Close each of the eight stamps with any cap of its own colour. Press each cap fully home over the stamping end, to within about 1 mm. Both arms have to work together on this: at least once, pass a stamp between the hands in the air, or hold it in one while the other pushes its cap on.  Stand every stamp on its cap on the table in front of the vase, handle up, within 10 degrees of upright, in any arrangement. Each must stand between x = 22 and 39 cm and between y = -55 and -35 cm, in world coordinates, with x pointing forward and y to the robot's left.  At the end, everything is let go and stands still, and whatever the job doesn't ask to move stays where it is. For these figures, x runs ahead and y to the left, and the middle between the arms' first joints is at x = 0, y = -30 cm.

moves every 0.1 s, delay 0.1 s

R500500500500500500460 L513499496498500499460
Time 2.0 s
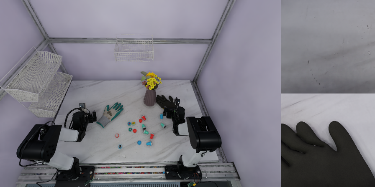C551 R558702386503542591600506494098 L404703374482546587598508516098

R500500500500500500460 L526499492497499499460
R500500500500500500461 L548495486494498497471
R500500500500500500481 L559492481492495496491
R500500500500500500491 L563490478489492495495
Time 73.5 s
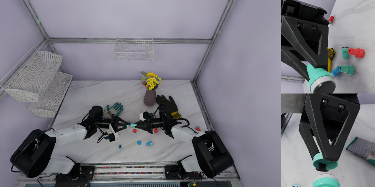C551 R492678336402521500500500600017 L482677336597523502479592466024

R498501500 L502500501
R496502500 L505500501
R496502500 L505500501
R497500500 L505500503
L503501505
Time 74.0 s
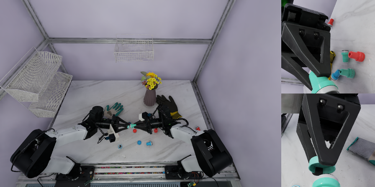C551 R491678336402521499499499600017 L483677334597522500479592466024

L502502506
L501502506
L501503506
L501503506
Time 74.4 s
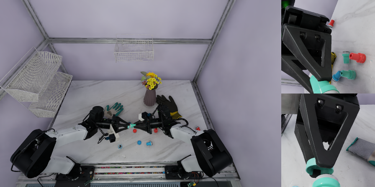C551 R491678336402521500500500600017 L483677334598522501479592467024

L501502505
L501502504
L501500503
L501499502
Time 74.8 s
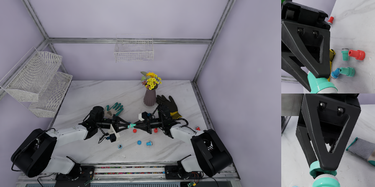C551 R491678336402521500500500600017 L484678335597523502479592466024

hold
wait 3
R499499500 L501500500
R498498500 L502501500
R498497500 L502502500
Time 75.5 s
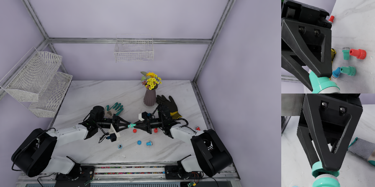C551 R491678336402521500500500600017 L484677336597523502479592466024

R498496500 L502502500
R499495501 L502502501
R499493501 L502503500
R499493501 L502502500
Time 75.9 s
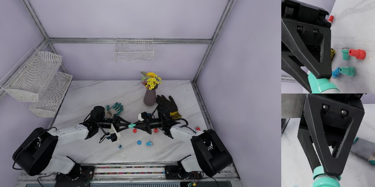C551 R491678336402522500500500600017 L484678336597523503479591466024

R499492500 L502502499
R498492500 L502502499
R497492500 L503501498
R497493500501499503490 L503501499501500498490
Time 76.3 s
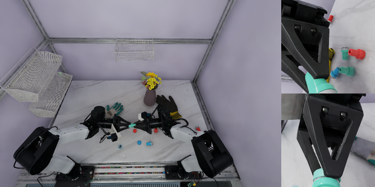C551 R491678336402522501501500600017 L485678336597524502479591465024

R497494499501499504490 L502500499501500497490
R496494499502498507490 L502500498501501494490
R494496497502497509490 L502500496501501492490
R494497497502497511490 L502500496501502490490
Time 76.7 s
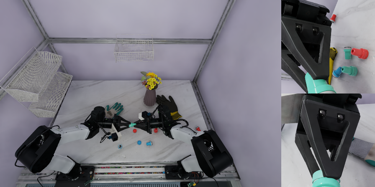C551 R491678337402520503504502600017 L485679337598520504482592465024

R493495496503496513490 L503497495501502488490
R493492495505495515490 L504493494503503487490
R493489494506495516490 L504489493504503486490
R493487493507495515490 L504486492505504486490
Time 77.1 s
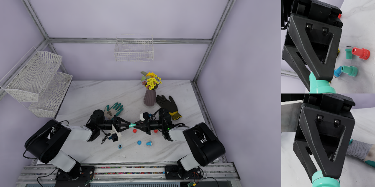C551 R491682338401511505505505600017 L485682338599513506491592462024

R493486492507495514490 L504483491506504487490
R494487492506495511490 L504484491505504489490
R494489491505495509490 L504487490504504491490
R494491491504496505490 L504489491504504495490
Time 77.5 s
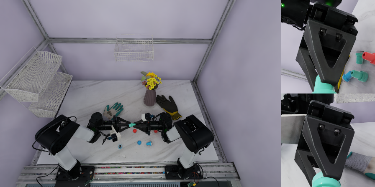C551 R490680338400500504504502600017 L485680338600502506500593464024

R494494492503496502490 L504493491503503498490
R497496492502496500490 L501495491502503500490
R499497492502496500490 L499496491501503500490
R499498492501496500490 L499497491501503500490
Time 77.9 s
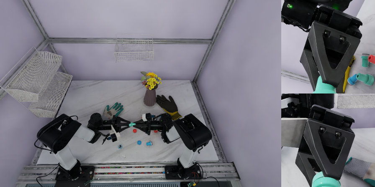C551 R490678338400498503503500600017 L485678338600500505501594466024

R499500493501497500490 L499499493
R499501494 L499500494
R499501495 L499500494
R499501495 L499500494
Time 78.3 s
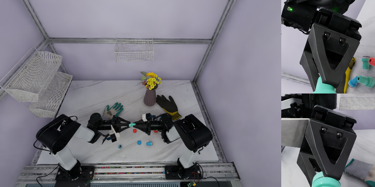C551 R490678337400498502502500600017 L485678337600500504501594466024

R499501495 L499500494
R499501495 L499500495
R499501496 L500501496
R500502498 L500501497
hold
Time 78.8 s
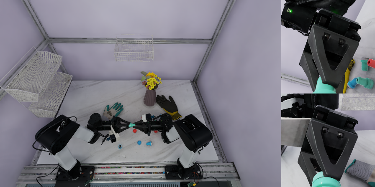C551 R490678336400498501501500600017 L485678336600501503500594466024

hold
hold
hold
R501501500 L500500500500500500517
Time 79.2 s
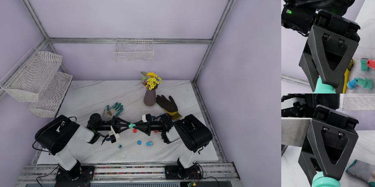C551 R490678336400498501501499600017 L485678336600501503500594466024

R502501500 L500500500500500500517
R503501500 L499500500500500500514
R505500502 L498500502
R510500503 L488500502
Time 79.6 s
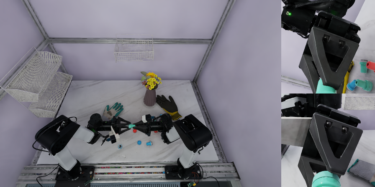C551 R490679335400498499499500600017 L485678335600501502500594466040

R515500503 L479501501
R513504518493506496490 L470502502490491502500
R508507531487510493490 L466503502481483504500
R498515545480516488490 L468505503469473505500
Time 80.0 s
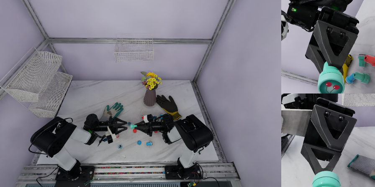C551 R493680337400501501501504600017 L478677334600502507501593462040

R492523555474520483490 L470510509460466507500
R492534555470524477490 L473519515453461508500
R494541549468526472490 L473527517449459509500
R501546537468525467490 L472537516444457511500
